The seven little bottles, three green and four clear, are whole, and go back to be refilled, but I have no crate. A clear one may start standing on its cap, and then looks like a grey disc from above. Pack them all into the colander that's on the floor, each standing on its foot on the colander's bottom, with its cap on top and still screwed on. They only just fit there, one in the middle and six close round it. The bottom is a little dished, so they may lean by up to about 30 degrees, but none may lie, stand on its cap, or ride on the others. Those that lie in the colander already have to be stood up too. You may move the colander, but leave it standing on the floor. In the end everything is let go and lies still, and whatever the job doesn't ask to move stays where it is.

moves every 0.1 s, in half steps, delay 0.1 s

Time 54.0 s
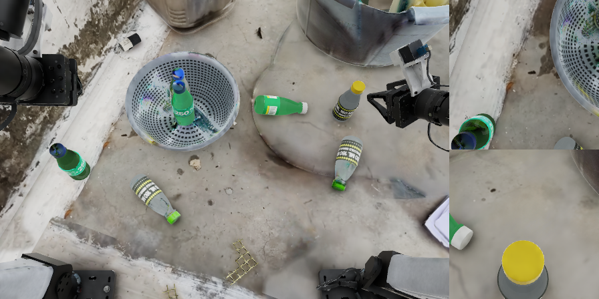C564 R584644355461565565586500552052 L436609329497588547600502501059

L501500494
L501500494
L500498496
hold
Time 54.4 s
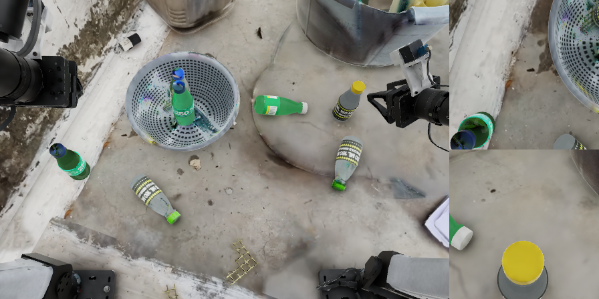C564 R584643355461565565586500552052 L436609328499589547600502500059

hold
hold
hold
hold
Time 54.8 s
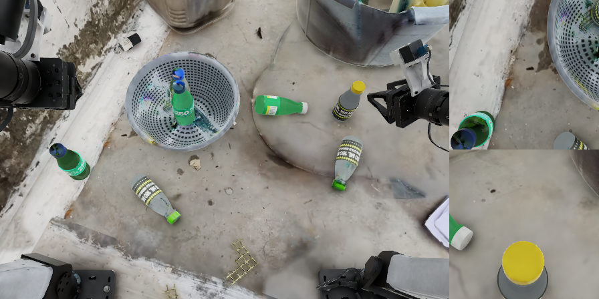C564 R584643355461565565586500552052 L436609328499589547600501499059

hold
hold
hold
hold
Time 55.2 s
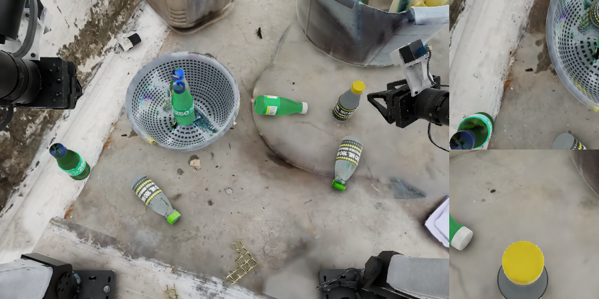C564 R584643355461565565586500552052 L436609328500588547600501499059

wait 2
R490518517
R481532530
R478542539
R476548541
